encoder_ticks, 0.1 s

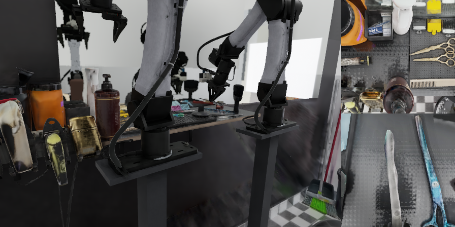R joints -10 88 50 -29 -5 -15, 331 -270 66, 39 2 -92, 11 -99 2, 11. L joints 9 75 92 -79 5 9, 281 258 301, 48 -2 -88, -3 -100 0, 91. Camera -388 451 220, 81 -55 -22, -56 -83 1
1940,3049,2615,1713,1996,1879,11,2145,2903,3097,1146,2110,2153,91

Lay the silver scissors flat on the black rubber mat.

2096,3003,2654,1640,2023,1942,5,2145,2903,3097,1146,2110,2153,92
